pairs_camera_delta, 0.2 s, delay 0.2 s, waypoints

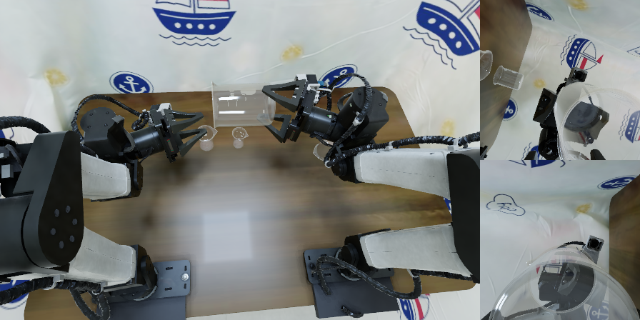R 53 -116 509, -94 -34 11, -5 43 90, 87. L -89 -78 529, 90 -36 25, -8 -70 -71, 37. Camera 607, 5 -44 -90

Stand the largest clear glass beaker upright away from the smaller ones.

R: position x=+0 y=+0 z=+0 rotation rx=+0.5 ry=-0.2 rz=+0.3 grip=-41 | L: position x=+21 y=+0 z=-1 rotation rx=-0.6 ry=-0.3 rz=+0.1 grip=-1
